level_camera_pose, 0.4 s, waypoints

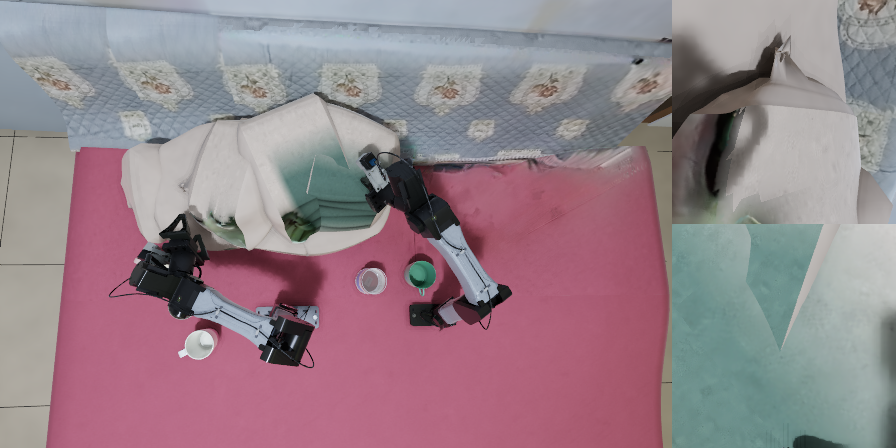R 157 934 258, -51 72 47, 70 3 71, 0. L -299 983 134, -3 47 88, -20 -87 45, 92. Camera 1220, 9 98 15, 100 -9 0
R539733314449572547570503571000 L425746284497547588480413545092

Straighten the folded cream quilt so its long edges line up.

R543740316457578546574501568000 L427752280506531595477408531092
